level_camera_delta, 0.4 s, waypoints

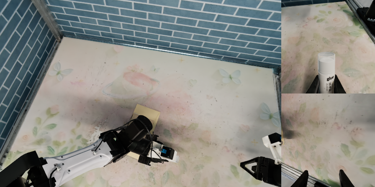R 354 634 25, -40 88 24, 87 45 -20, 50. L 90 688 64, 81 54 -24, -31 4 -95, 24. Camera 763, 0 91 42, 100 0 0

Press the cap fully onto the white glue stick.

R492484505506496505501 L505485501512497535488
